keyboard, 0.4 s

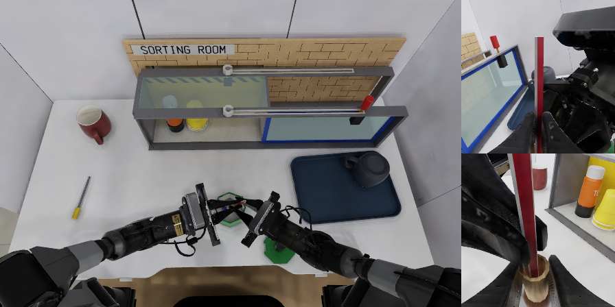R 22 715 213, -79 26 55, 55 -9 83, 20. L 17 676 202, 94 6 32, 30 24 -92, 6. Camera 868, 1 89 45, 100 -1 0

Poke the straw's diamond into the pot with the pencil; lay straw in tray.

R> f1 x12 L> d5 r49 s10 x6
